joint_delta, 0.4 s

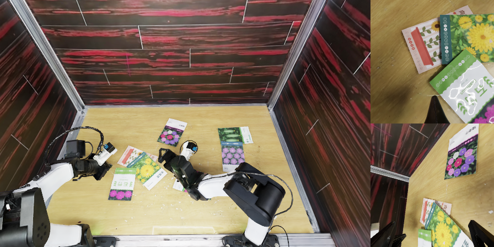R joints 50 100 40 38 19 70, 332 12 119, 81 47 -36, -4 -57 -82, 95. L joints 8 80 40 -24 25 47, 307 279 74, 45 -35 -82, -68 -73 -6, 0. Camera -115 -64 883, 63 0 -77, -1 -100 -1

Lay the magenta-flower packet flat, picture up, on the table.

R590523546459562614500 L491537568374522610500
